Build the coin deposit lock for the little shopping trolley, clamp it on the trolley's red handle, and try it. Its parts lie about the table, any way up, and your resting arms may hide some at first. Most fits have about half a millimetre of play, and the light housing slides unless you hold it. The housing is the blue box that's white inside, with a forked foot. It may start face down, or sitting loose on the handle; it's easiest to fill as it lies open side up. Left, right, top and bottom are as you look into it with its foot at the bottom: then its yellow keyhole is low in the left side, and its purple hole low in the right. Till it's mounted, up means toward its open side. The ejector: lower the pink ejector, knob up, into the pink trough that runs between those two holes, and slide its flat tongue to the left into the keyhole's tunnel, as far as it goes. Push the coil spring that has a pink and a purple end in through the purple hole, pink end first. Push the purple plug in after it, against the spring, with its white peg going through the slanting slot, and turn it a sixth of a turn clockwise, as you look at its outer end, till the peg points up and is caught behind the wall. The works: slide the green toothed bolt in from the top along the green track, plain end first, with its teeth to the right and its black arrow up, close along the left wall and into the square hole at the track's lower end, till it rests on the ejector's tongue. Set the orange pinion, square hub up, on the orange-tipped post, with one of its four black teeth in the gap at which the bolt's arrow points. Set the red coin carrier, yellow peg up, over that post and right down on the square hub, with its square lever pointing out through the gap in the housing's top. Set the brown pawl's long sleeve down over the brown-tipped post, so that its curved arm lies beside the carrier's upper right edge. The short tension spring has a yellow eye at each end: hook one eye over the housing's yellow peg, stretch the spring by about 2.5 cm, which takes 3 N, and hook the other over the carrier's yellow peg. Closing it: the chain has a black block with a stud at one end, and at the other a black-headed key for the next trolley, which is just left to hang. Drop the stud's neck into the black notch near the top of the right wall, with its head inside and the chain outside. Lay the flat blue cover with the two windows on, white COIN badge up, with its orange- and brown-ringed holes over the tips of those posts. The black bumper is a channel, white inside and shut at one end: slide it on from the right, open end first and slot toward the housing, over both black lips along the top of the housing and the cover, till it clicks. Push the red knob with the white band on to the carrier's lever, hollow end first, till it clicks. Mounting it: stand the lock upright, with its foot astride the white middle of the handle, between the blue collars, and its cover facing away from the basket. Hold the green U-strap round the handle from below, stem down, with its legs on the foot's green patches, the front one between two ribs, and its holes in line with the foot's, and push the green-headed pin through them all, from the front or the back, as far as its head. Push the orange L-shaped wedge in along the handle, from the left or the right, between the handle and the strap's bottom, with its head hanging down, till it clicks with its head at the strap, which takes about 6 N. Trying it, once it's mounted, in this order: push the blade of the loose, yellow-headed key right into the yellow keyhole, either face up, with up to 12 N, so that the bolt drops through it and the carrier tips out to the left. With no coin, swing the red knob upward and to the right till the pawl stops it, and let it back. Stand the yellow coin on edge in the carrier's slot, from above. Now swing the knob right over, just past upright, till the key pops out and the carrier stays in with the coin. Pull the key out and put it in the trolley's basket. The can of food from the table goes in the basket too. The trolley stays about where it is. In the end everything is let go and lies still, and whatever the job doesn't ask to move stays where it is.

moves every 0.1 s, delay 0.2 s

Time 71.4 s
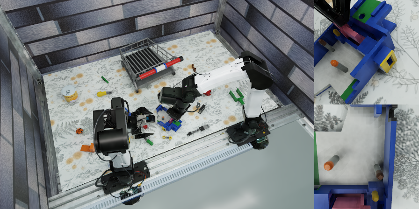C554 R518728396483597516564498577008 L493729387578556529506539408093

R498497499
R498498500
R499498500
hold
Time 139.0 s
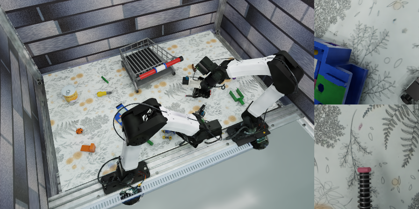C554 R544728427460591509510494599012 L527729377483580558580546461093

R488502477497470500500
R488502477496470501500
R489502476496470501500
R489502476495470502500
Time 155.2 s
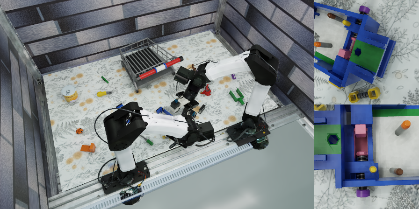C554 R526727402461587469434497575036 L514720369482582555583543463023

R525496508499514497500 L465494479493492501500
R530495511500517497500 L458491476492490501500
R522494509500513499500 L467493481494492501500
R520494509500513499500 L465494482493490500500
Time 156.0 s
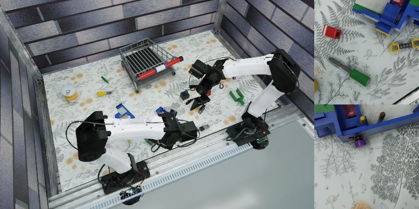C554 R538723408455587481457497590036 L496712360482587546590533473023

R526497514500519499500 L458495484490485498500
R528497515500520499500 L460496485489485496500
R531498517500522500500 L462497486488485494500
R535498519500526500500 L463497490487484491500
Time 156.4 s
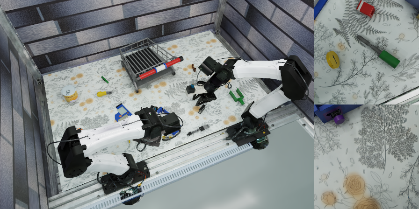C554 R546721413451587492476495597036 L483708357482591538597524489023

R537497520501527500500 L470497492487487489500
R536498520501527500500 L480498496487490488500
R536499520500527501500 L489497501487493486500
R536501519500527501500 L498496508489495482500
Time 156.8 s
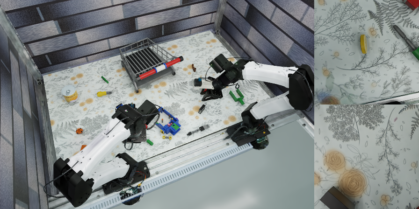C554 R556719421450586508503493600036 L469706355483595525598513515023

R536501518500527501500 L502496513490495481500
R535501517500526502500 L508498517490495480500
R535500518501526502500 L512499522491494479500
R535501518501526503500 L516499527491492479500
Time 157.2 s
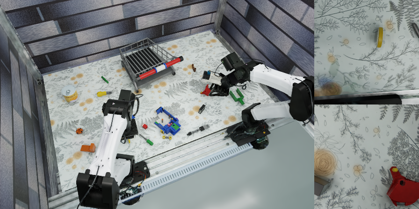C554 R567718428453585523531492595036 L465706357494599510596502529023

R534501517501526503500 L519500530492490480500
R533502517502526503500 L523501533491488481500
R532501518503526504500 L526503535490486482500
R532500520504526504500 L531504537489483484500
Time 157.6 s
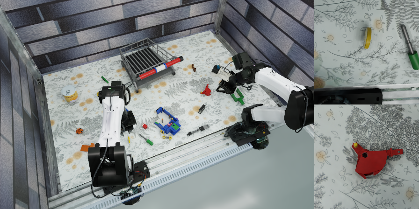C554 R578718434459584536557493582036 L468707364510599496592492539023

R532499521505526505500 L534506539487482485500
R521498516505518503500 L528503529491486489500
R519499515505516503500 L530504528491487491500
R519498515506517503500 L533505527490487492500
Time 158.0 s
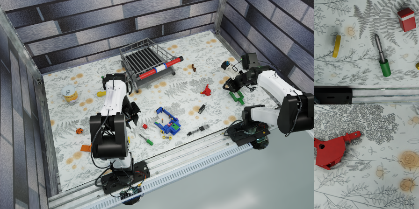C554 R587719439467582547576494564036 L475710374523596484584489553023

R521499515506517503500 L534506528488488492500
R521498516506518503500 L536510528487488494500
R521498516506517503500 L538510528486488495500
R521498517506518503500 L542510529486488496500
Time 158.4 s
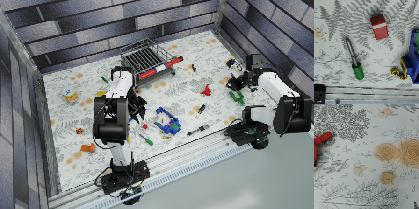C554 R593719442473580553585495552036 L483712381528593477579492561023

R516498513506513502500 L531507520489490496500
R517498514506515503500 L529515510490491497500
R521499516507518503500 L529522503490492497500
R521500516507518503500 L529525503491494497500
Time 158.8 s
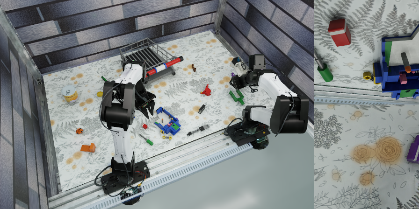C554 R597719445479578559592496539036 L491715389531590470575497567023

R522501520508520503500 L522519502493495497500
R523502523508522503500 L512510501495495497500
R519500520508518503500 L507505499496496497500
R515500521508514502500 L506504497496497497500
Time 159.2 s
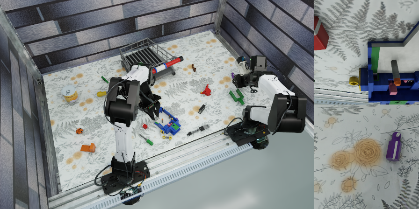C554 R602721449487576564598498522036 L497720390532589467573499569023

R511501520508510501500 L506504497496497498500
R508501520508508500500 L505504496495497498500
R507501518507507500500 L504504496496498498500
R506499516507506500500 L503504497497499499500
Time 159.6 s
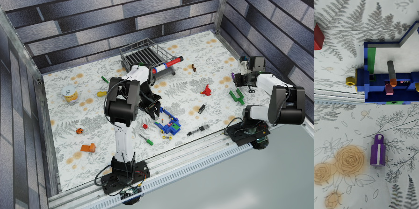C554 R605725453492575565599501511036 L498720390533588467571499570023

R505498516507505499500 L502502498
R504499514507504499500
R503499513506504499500
R503499512506504500500
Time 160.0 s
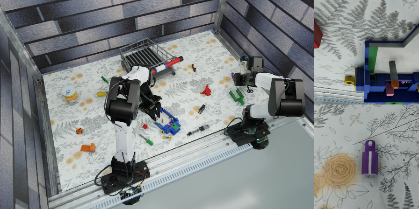C554 R606727456495574567600501507036 L499721389535587465570500571023

R503497510506503499500
R503495507505502499500
R502495505505501499500
R502495504504501499500
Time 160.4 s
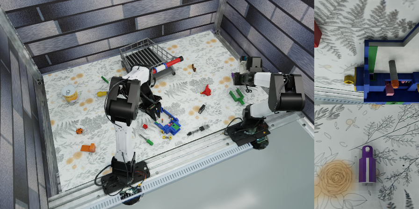C554 R607728458496573568600501505036 L499721389535587465571500571023

R502495504504501499500
R502496503504501499500
R502496503503501499500
R501497502
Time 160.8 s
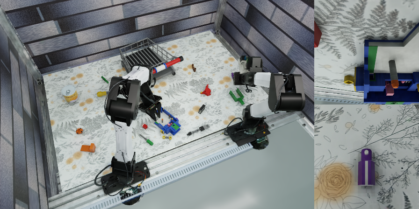C554 R607728459497572569600501504036 L499721389535587465571500571023

R501496502
R500497501
hold
hold
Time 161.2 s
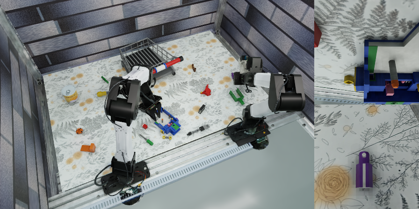C554 R607727459498571570600500504036 L499721389535587465571500571023

hold
hold
R499502507502499500500 L505510500501500499500
R499504515504499500500 L510519500502500499500
R499504514504499500500 L509519499
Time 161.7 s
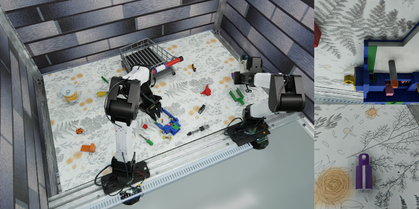C554 R607727460498571571600500503036 L499721389535587465571500571023

R499508514503499500500 L509521495
R499507514503499500500 L508519494
R498507512 L507516494
R498507511 L506514493499498498500
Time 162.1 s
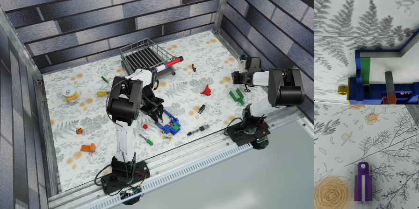C554 R607729463498569572600500504036 L502727388534588466572499570023

R499505511 L505512493499498498500
R499507510501499500500 L504512490498499499500
R500505508 L504509491
R499504507500499500500 L503506494
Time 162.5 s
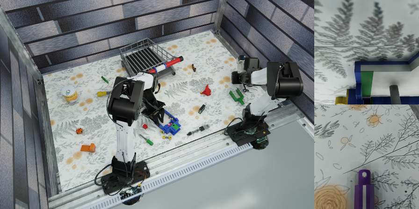C554 R607732466497569572600499504036 L503731387534588466572499570023

R499505506 L502504496
R499507506499499500500 L501504496
R499507507499499501500 L501503495
R499504506 L501503495498499499500
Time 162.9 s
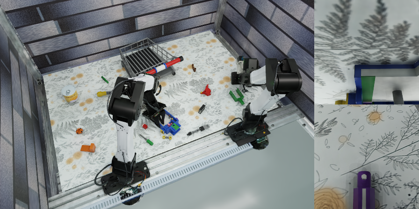C554 R607735466497570571600500504036 L503731386534588466572499569023

R499500506 L500502496
R499498506 L501501498
R500499505
R500499505
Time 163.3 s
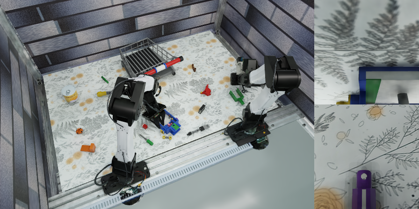C554 R607736466497571571600500504036 L503732385535587465571500570023

R499499505
R499498504
R499499503
R500499502
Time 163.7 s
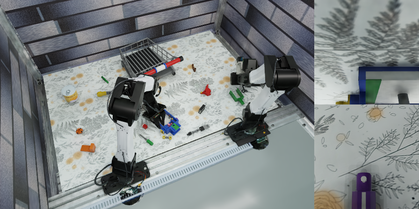C554 R607736467497571571600500504036 L504732385535587465571499570023

hold
hold
hold
hold
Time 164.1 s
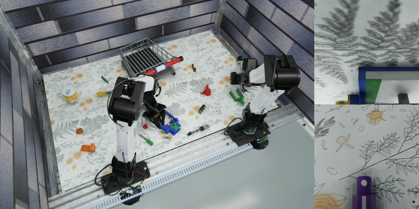C554 R607736468497570571600500505036 L504732385535587465571499570023

R499500500500500500477 L499500500499500500476
R500500500500500499477 L499500500499500500476
R500500500500500499487 L499500500500500500492
R501500500500500499495 L500500500500500500495
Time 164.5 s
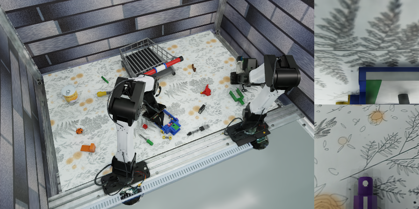C554 R607736468496570571600500505019 L504732385535587465571500570005

R501500500500501500495 L500500500500500500495
R501500500500501500495 L500500500500500500494
R501500500500500500505
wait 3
R497481498499499499500 L499485500
R494463496498498499500 L498470501
R483461487496492496500 L497462504501506497494
R472474476492487494500 L497458508504511493494
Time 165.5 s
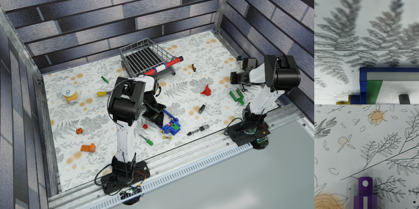C554 R606731469496570571600500505019 L503731384535586463571501570005

R473501467486487494500 L495464507505512492494
R475514460482487492500 L498472501505515491494
R476510461484486490500 L503476497504517490494
R479502468489488491500 L506479497504516490494
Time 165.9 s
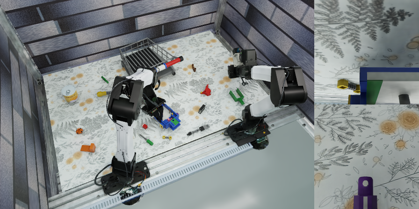C554 R597723464489573568598497520019 L502723388535586463577495563005

R480498468492487489500 L510481498505517488494
R481499465492486488500 L514484497505518487494
R485501469493488489500 L514486497504515488494
R486500467494488488500 L518488495505516487494
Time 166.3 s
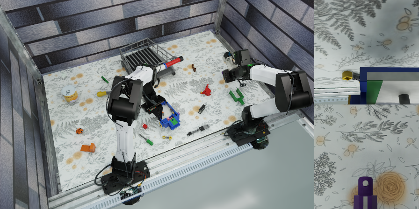C554 R587722455484579560593491536018 L503720387536585461585487551005

R486500465494487486500 L521488494505518486494
R489499470495488488500 L519489495505515488494
R491497469496488487500 L523491493505516486494
R491498466497487486500 L526493492506517485494
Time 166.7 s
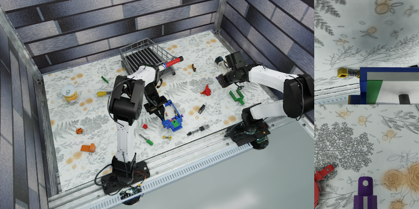C554 R579721446481582553584485553018 L507720386536583458591478536005

R494499471498489488500 L523494494505514487494
R496498471499489488500 L529501491505514486494
R499497471500489487500 L534507487505514486494
R498497474500490488500 L532508488505512487494
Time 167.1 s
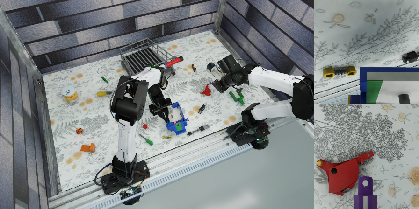C554 R574720438482585550573478564018 L512720383537582456593470522005

R497495472502489488500 L524503493504508489494
R498496469503488486500 L514497501503503491494
R497494464505485485500 L509494504503501492494
R499493464506484485500 L507493502501500493494
